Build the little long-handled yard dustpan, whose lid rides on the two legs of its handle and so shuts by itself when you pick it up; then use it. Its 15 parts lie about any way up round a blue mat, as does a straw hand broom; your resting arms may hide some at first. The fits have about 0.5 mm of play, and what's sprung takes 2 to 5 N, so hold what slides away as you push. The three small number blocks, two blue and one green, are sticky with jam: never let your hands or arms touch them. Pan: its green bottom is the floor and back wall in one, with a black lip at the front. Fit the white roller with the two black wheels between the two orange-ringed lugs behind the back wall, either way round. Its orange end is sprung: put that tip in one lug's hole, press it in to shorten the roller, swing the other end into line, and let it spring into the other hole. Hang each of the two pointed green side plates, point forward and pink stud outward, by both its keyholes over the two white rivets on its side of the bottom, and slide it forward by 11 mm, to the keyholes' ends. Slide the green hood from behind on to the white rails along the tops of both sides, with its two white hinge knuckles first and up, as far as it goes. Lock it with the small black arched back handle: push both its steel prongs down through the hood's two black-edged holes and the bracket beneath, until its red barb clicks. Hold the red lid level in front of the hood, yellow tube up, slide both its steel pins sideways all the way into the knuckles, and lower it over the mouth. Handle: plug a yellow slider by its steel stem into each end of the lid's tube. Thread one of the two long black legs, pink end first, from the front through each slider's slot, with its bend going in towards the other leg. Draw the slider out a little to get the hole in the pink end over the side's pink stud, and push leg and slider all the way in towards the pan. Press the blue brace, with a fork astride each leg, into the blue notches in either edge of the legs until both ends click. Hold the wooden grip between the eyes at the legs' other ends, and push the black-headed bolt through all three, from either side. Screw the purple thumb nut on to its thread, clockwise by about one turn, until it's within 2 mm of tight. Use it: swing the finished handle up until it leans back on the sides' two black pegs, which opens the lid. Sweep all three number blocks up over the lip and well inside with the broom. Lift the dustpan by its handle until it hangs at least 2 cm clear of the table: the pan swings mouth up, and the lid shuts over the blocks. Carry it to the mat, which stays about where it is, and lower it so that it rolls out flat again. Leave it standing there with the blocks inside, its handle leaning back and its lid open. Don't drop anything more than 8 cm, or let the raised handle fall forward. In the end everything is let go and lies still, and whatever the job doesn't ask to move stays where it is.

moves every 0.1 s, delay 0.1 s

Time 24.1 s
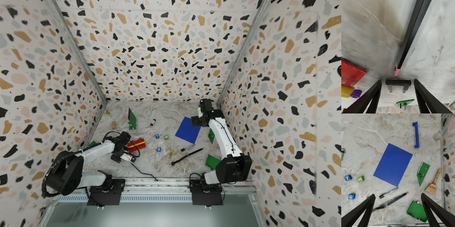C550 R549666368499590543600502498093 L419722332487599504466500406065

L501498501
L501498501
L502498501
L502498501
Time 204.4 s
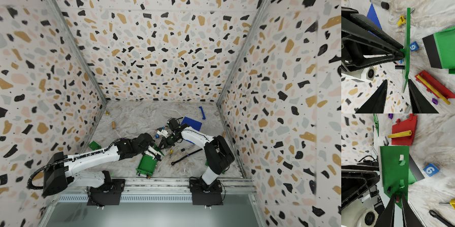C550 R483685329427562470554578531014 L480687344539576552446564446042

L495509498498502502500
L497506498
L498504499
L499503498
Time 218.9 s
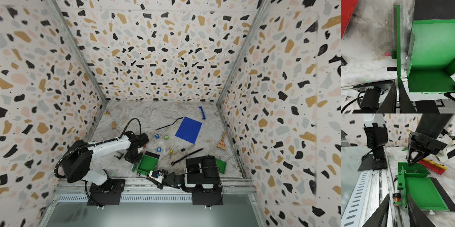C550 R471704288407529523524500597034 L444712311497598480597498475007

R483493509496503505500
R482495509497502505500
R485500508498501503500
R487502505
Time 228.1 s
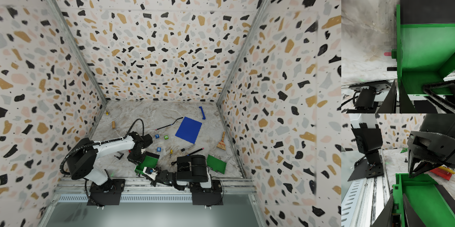C550 R461706293407527525527504596018 L449712310496598479597499476007

L500502505
L500502506
L500500506
L500498506
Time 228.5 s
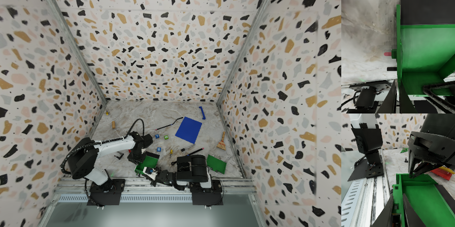C550 R461706293407527525527504596018 L449713310495598479597500476007

L500499506
L501500506
L501500505
L501500505
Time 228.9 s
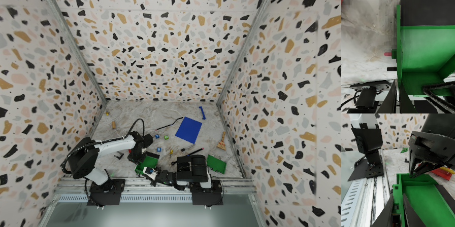C550 R461706293407527525527504596018 L449713310495598479597500476007

L500500505
L500500505
L500500505
L500500505
L501500505
L501500505
L501500504
L501500504
L501500504
L501500504
L501500504
L501500503
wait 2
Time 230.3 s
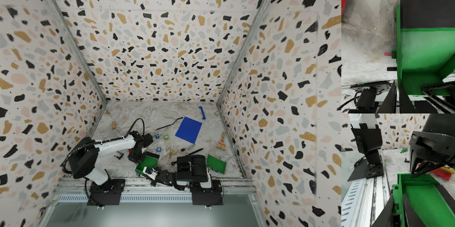C550 R461706293407527525527504596018 L449713311495598479597500476007

hold
L501500503
L501500504
L501500505
L501500505
L501500503
L501500502
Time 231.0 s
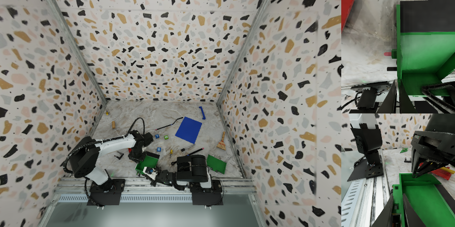C550 R461706293407527525528504596018 L450712312496598480597499476007

hold
hold
L500500501500500500529
R500500500 L500500500500500500529
L499500500500500500521
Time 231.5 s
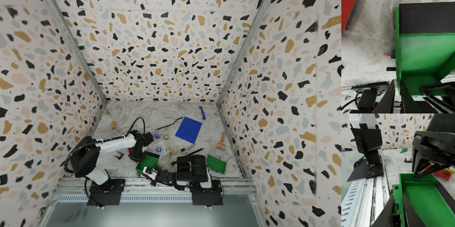C550 R461706293407527526528504596018 L450712313496598480597499475024

L497501497
L496501496
L495500496498499502500
L495500495498499502500
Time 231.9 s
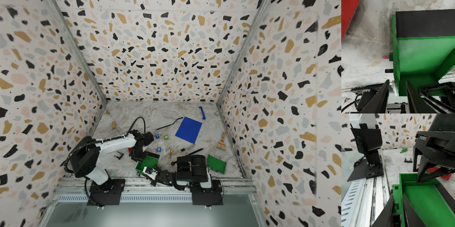C550 R461706293407527525527504596018 L451712314498598481597498475034

L495500495498499503500
L495500495498499503500
L495500495498499503500
L495501495498499503500
L494501495498499503500
L494501495498499503500
L495500495498499502500
L495500495498499503500
L493498493497498504500
L491495492496498505500
L492488494497498504500
L493482496497498504500
L494478498497498503500
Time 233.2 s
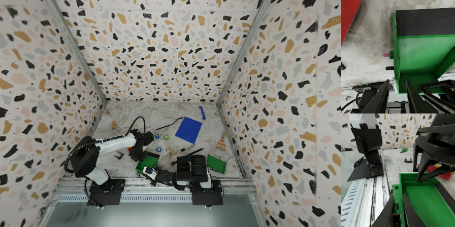C550 R461706293407527525527504596018 L451711314497598481597498475034

L493476498497498503500
L492476497497499504500
L492476496497499504500
L484485504499495503500
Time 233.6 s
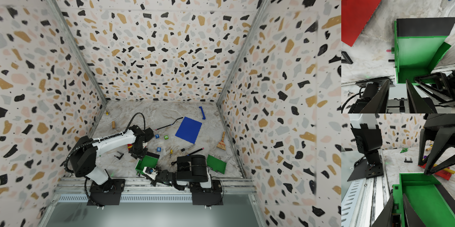C550 R461706293407527525527504596018 L452705316497598481597498476034

L476494513501490503500
L467501520504485502500
L463503523506483502500
L469504517506486502500
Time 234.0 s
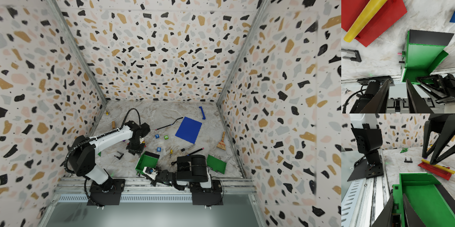C550 R461706293407527525527504596018 L447702322499598482599499488034

L469506517506486502500
L467508517507485502500
L469507515506486502500
L466506515507485502500
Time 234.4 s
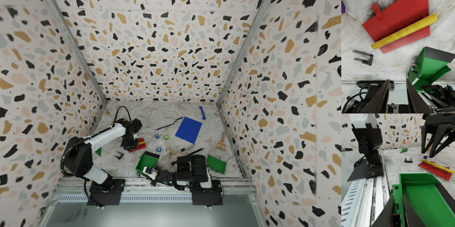C550 R461706293407527525527504596018 L438703329501599489600499506034

L464506515508485502500
L467506511506486503500
L464505511507486503500
L464506512508485503500
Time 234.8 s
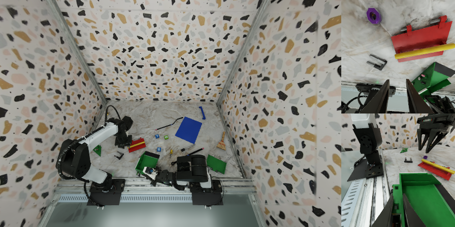C550 R461706293407527525527504596018 L428705335502600495597500523034

L466506509507487503500
L463505509508486504500
L462505508508485504500
L465505505507486504500
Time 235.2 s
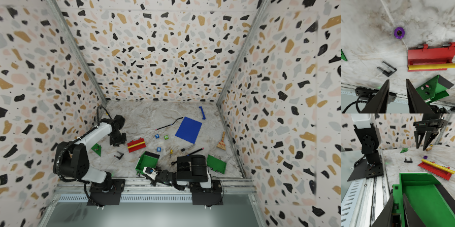C550 R461706293407527525527504596018 L417706340500600502592499538034

L463505504508485505500
L461505503508485505500
L464504501507486505500
L461503500507485506500
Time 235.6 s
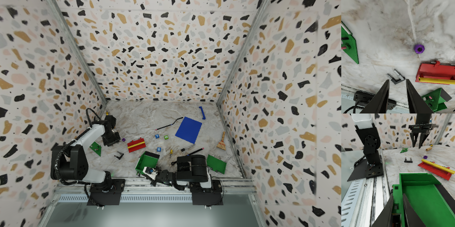C550 R461706293407527525527504596018 L405707342496600509584498554034

L460503498507485506500
L463504496507486505500
L462503494507485506500
L464503494507486507500
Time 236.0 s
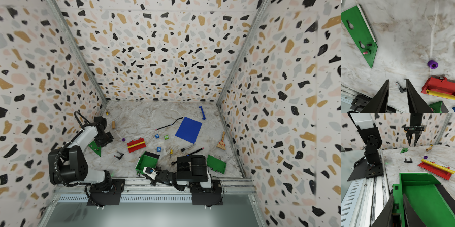C550 R461706293407527525527504596018 L393708342491599513574498567034

L464502493506486507500
L468502493506488507500
L474501493505490506500
L479501494504492506500
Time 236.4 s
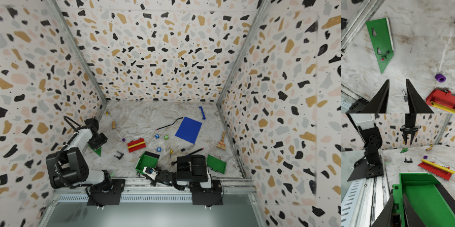C550 R461706293407527525527504596018 L383708340484597516563497577034

L482501495504493505500
L486501495503495504500
L488501494503495504500
L490501495502496504500
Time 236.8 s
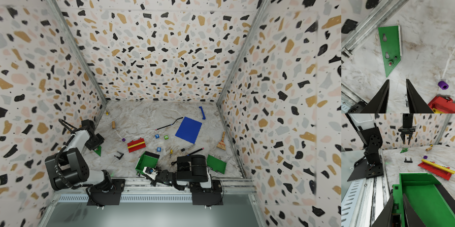C550 R461706293407527525527504596018 L378708339481597518558496582034

L490501494502496504500
L489502494502495504500
L489502494502495504500
L492501495502497504500
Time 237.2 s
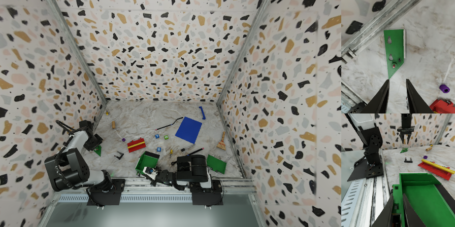C550 R461706293407527525527504596018 L375708338479596518555496584034

L495501497502498503500
L497501497502498503500
L497501497501499503500
L497501497501499503500
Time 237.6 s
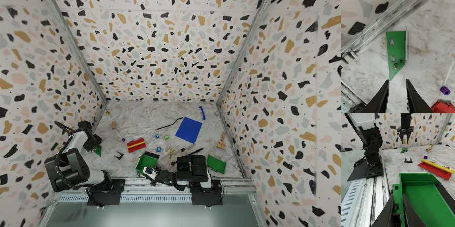C550 R461706293407527525527504596018 L374708338478596518553496584034

L498501497501499502500
L498501497
L498501497501499502500
L498501497
L498501497
L498501498
L498501498
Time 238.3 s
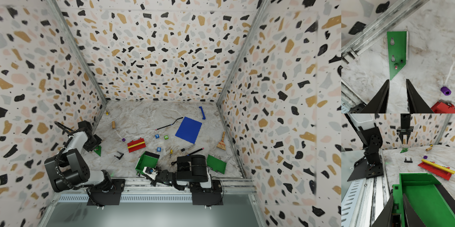C550 R461706293407527525527504596018 L374709337478596518553496585034

L498501498
L498501498
L498501498
L498501498
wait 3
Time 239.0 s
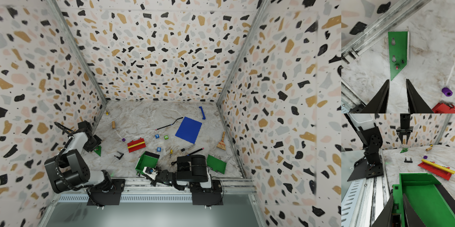C550 R461706293407527525527504596018 L374709337477595519553496585034

hold
hold
hold
L499505500
L498511500
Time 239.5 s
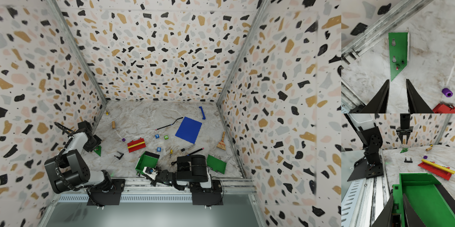C550 R461706293407527525527504596018 L373709337476595519553497585034

L497515500500499500500
L496518501
L495519503
L495518504
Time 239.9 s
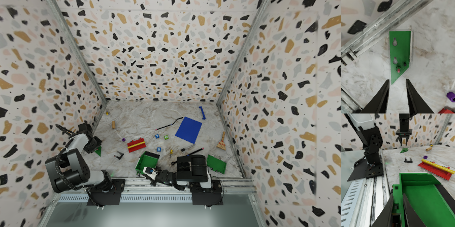C550 R461706293407527525527504596018 L373713336476595519552497585034

L496515505
L497510505
L497509504
L498510503
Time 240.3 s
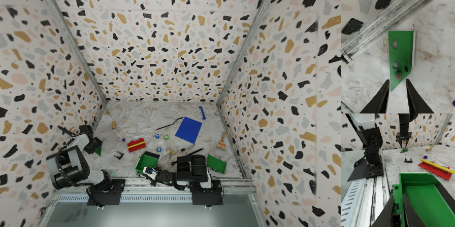C550 R461706293407527525527504596018 L371716337475595519552496585034

L498512502
L499513502
L499512502
L499508502
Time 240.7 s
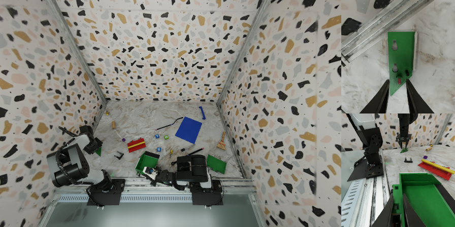C550 R461706293407527525527504596018 L371719337475595519552497586034

L500506502
L500504501
L501504501
L501505500
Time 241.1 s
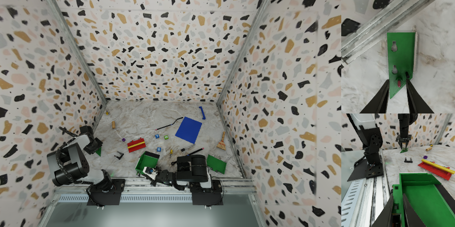C550 R461706293407527525527504596018 L370720338474595520552496585034

L501505500
L501505500
L502505500
L502505500
L502504500
L502502500
L502502500
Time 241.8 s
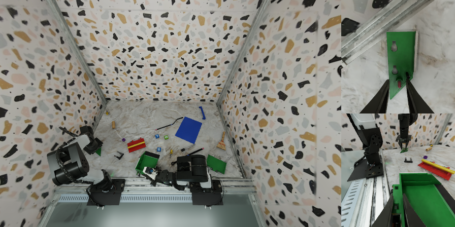C550 R461706293407527525527504596018 L370720338475595519552497585034

L502502500
L502502500
L502502500
L502502500
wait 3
L501500501500500500466
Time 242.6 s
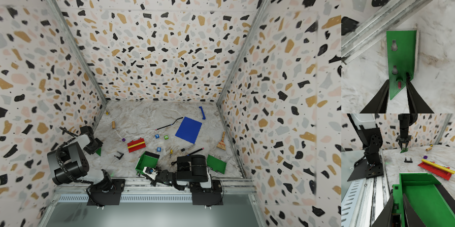C550 R461706293407527525527504596018 L370721337475595519552497585034

L501500501500500500466
L501500501500500500486
L500500500500500500488
L500500500500499500488
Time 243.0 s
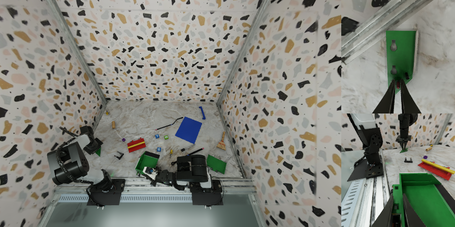C550 R461706293407527525527504596018 L370721337475595519552497585013

L500500500500499500488
L500494500
L500490499
L500486500
L500486500
L500483501
L498481503
L497479504
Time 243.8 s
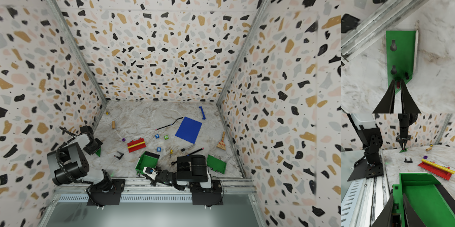C550 R461706293407527525527504596018 L371720336476596516552498586013

L497479505503500501490
L497479505
L498482505
L498485505
